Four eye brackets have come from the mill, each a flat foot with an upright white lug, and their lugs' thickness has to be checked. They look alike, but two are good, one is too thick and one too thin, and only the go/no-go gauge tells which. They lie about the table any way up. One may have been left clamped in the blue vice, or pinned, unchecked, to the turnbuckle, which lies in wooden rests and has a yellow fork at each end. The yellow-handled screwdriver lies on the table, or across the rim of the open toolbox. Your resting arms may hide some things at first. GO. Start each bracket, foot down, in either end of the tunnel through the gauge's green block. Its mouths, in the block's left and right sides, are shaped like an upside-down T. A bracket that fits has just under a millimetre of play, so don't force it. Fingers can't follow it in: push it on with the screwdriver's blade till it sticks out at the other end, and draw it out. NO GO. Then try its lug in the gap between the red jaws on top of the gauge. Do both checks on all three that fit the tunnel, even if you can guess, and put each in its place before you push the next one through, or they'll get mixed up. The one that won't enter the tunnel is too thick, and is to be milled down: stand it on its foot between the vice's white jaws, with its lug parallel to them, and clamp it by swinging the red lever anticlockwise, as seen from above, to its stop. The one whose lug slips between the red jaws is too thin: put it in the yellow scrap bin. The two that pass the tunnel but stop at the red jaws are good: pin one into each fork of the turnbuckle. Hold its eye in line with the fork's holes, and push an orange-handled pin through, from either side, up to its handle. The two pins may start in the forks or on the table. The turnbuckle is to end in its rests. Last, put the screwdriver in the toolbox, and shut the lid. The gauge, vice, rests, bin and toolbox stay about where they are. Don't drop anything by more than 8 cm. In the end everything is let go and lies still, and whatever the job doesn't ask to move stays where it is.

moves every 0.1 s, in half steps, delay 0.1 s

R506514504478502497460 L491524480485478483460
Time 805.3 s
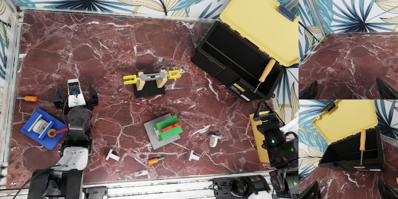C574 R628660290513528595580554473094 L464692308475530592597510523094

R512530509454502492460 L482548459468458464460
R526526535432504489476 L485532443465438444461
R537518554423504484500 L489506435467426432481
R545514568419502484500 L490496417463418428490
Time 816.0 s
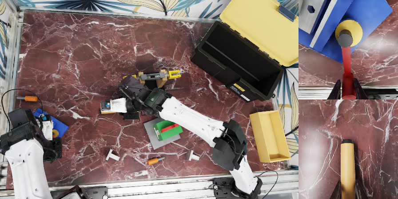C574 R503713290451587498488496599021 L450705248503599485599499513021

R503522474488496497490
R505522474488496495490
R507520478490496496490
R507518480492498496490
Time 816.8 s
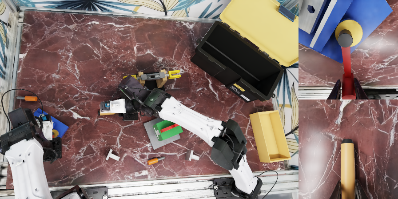C574 R502714289448585494487499599021 L450705248503599485599499513021

R510512490496500492490
R510512490496500492490
R506508494498500496523 L500500500500500498516
R502502496500500498523 L500500500500500498516
R506484494498500498520 L504480494496502498509
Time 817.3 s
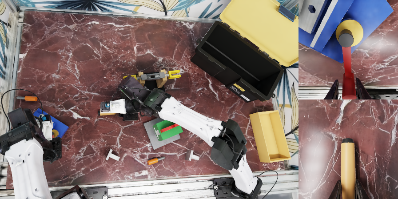C574 R502714288449586493486500599032 L449705248503599485599499514032

R508464494498500496500 L511460488492502496500
R510444490496500494500 L508436490494506496500
R510424492498500494500 L504422496498512496500
R506384498502502500516 L491410514510530494500
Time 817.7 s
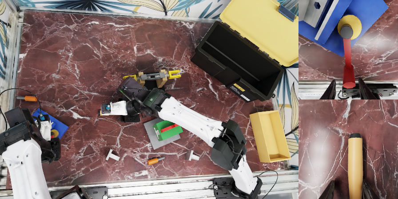C574 R505714285455588488485506599043 L449700247504599484599499513036

R498344508508502508516 L481406525516548493500
R506304510513504517509 L462418546526566491500
R516272507517504523500 L451434562533578488500
R550262496519502525500 L442466575535582488500
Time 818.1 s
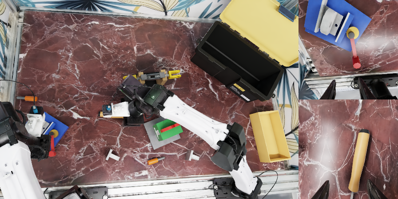C574 R509704281462591483485513598059 L443686253500600495600500493036

R570260493521498529500 L436490589537580490500
R601288487513486531500 L448522584534568494500
R619326480505474530500 L458540576532554496500
R631372490498468536500 L483548553524538495500
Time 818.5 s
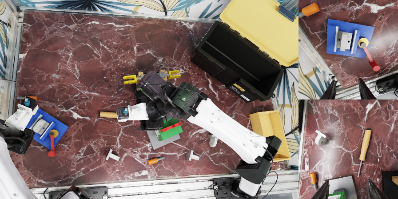C574 R522678275460590482481511598059 L433685262504600507593499462036

R631400490496462544500 L504554534514526491500
R626426498497462554500 L511538523508518490500
R620440506503464564500 L507520520508512492500
R611468515507470572500 L505508520508508494500
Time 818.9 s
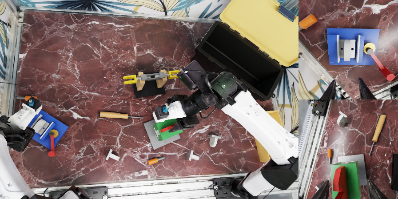C574 R547673274456583465467521592059 L432692265506599512587500451036

R605488523510476577500 L507506516506506494500
R586516536518488579500 L509506512504504492500
R570534549526496579500 L510506510504504492500
R540548552531504570500 L508506508502502494500
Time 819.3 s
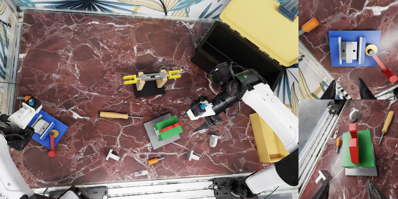C574 R568681275438564454458522588059 L431692266507599514586501450036

R517558561533510560500 L506504506
R494544546530510543500 L504504504
R480524533527508531500
R478494533527506523500
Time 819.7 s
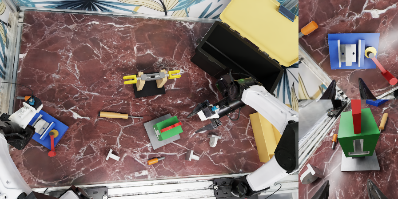C574 R573695276425550457459515590059 L432693267509599515586500449036

R482480537525506519500
R486474535523504515500
R488474531521504513500
R491474530519504513500
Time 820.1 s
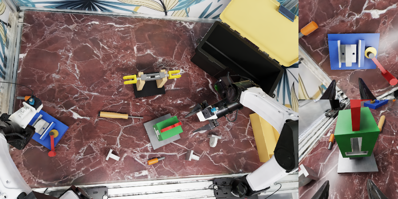C574 R572697276422548459459511591059 L432693267509599515586500449036

R491474530519504511500
R493476526517504511500
R495478522516502507500
R497478518512502505500
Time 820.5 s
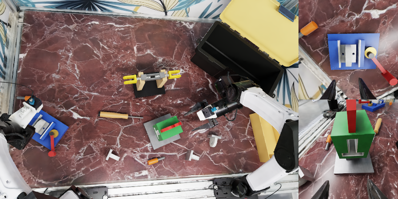C574 R571696278420547462460506591059 L432693267509599515586500449036

R499482512510502502500
R500490506
hold
hold
